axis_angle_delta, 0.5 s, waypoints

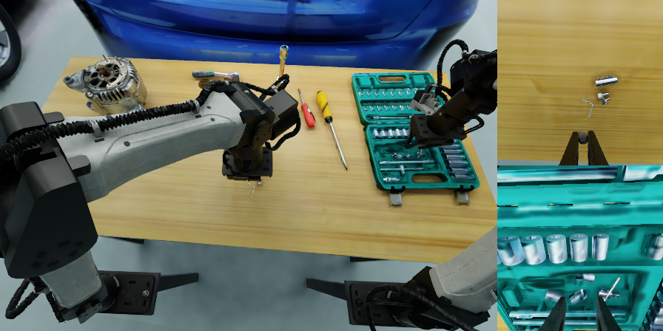R 368 -420 43, -1 0 -100, 1 -100 0, 30. L 258 13 66, 0 0 -100, 0 -100 0, 9. Camera 57 -3 575, 41 3 -91, 4 -100 -2

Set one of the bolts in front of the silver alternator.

right position: -0.8 5.6 5.6; rotation: 0.01 -0.01 1.00 13.8; gripper: 3.0
left position: 1.6 8.4 2.0; rotation: 0.14 -0.02 -0.99 19.3; gripper: 0.5
